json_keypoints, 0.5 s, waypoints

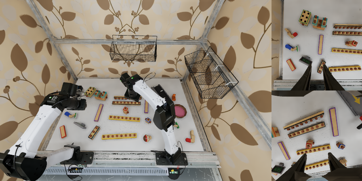R 359 -52 181, 20 1 -98, -34 -94 -8, 57. L 270 273 235, 46 -1 -89, -1 -100 0, 31. Camera -112 -76 867, 63 1 -78, 1 -100 0
{"right": {"points": [334.5, -52.7, 298.7, 371.9, -16.0, 184.1, 346.0, -88.0, 178.3]}, "left": {"points": [215.1, 274.1, 341.5, 269.5, 247.6, 234.7, 270.0, 298.7, 234.5]}}

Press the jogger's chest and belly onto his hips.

{"right": {"points": [317.5, 30.7, 214.1, 354.7, 52.5, 95.6, 316.6, -14.9, 96.5]}, "left": {"points": [215.0, 274.1, 341.3, 269.5, 248.2, 234.6, 270.0, 298.1, 234.4]}}
